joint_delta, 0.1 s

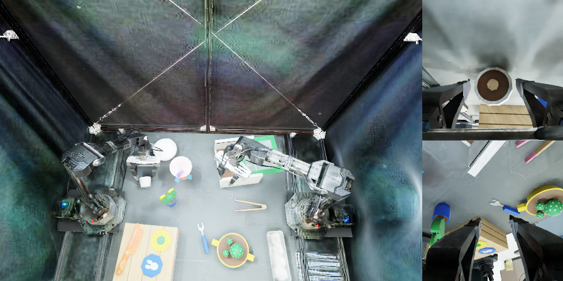R joints -27 5 1 21 83 101, 99 -81 200, -32 16 -93, -63 -78 8, 33. L joints 58 13 32 -18 73 -24, 151 292 27, -56 2 -83, 0 -100 -2, 65. Camera -210 -10 1220, 43 -1 -90, 2 -100 2

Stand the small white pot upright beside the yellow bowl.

R500500500500500500501 L507508480489513509501
